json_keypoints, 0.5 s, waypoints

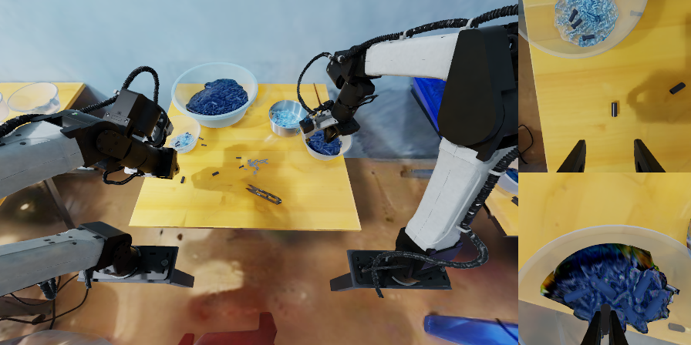R 351 -195 53, -3 10 -99, 94 34 1, 8. L 217 244 85, 36 -4 -93, -9 -100 1, 42. Camera -79 0 551, 52 2 -85, 2 -100 -1
{"right": {"points": [354.9, -207.1, 172.2, 338.4, -199.5, 52.8, 364.3, -190.1, 53.0]}, "left": {"points": [173.3, 249.0, 196.9, 213.7, 213.3, 85.3, 219.3, 275.1, 84.8]}}

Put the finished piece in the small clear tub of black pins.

{"right": {"points": [355.5, -216.1, 167.1, 340.9, -204.7, 48.1, 359.8, -198.1, 48.1]}, "left": {"points": [176.0, 241.9, 170.0, 222.3, 208.1, 60.2, 225.5, 269.6, 59.9]}}
